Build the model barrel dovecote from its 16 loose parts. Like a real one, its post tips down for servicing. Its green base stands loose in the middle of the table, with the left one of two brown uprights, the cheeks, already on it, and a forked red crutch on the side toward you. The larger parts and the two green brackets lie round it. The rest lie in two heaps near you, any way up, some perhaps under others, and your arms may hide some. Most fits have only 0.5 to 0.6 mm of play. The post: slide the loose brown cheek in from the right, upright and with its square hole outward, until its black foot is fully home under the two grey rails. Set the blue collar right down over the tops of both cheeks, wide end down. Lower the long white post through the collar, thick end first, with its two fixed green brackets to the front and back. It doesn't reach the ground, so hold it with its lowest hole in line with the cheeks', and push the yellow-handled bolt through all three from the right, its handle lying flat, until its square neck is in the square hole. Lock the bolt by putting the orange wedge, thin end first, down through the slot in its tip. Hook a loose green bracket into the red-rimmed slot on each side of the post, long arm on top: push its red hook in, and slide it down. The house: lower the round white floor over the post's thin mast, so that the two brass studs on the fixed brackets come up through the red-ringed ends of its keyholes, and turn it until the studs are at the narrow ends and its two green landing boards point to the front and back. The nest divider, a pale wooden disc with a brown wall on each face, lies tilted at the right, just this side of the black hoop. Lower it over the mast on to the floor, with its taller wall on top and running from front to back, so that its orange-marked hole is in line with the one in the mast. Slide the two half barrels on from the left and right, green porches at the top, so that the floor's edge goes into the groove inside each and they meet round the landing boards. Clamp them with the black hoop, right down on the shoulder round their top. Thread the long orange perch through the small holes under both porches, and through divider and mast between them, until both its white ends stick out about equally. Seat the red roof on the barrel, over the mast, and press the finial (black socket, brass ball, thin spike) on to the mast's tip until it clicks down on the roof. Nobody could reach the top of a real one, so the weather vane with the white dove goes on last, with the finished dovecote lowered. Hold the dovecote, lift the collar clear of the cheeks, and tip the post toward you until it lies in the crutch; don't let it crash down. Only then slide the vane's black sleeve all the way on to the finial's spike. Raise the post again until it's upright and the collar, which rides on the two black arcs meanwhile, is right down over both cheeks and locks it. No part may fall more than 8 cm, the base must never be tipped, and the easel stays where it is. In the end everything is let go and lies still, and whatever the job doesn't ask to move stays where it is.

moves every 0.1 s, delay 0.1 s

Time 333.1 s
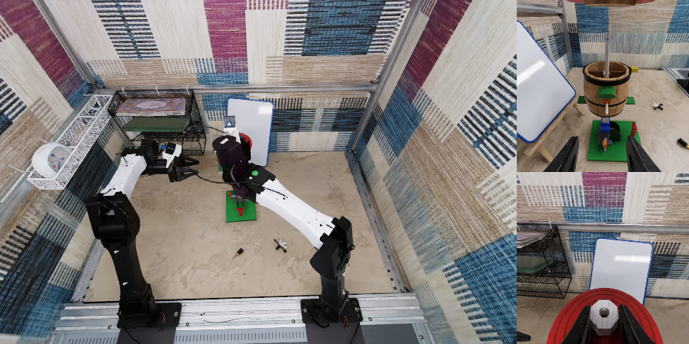C551 R478626391492516598600499508024 L443665389599514509509500400045

R500511500500504501490
R500514500500503501490
R500513499499503501490
R501509499500503502490
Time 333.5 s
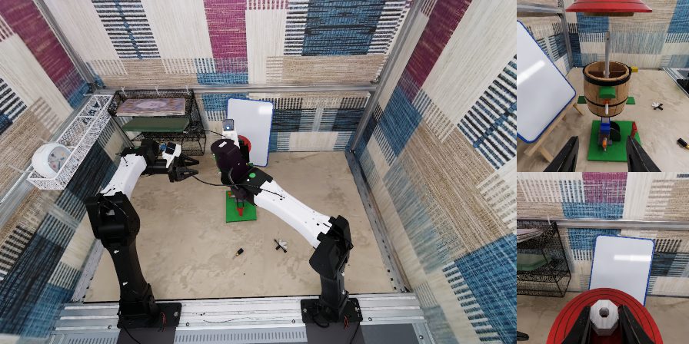C551 R477630392493516598600499507024 L443665389599514509509500400045

R502506498501503502490
R502508498500503502490
R503505497500503502490
R503498497501503502490
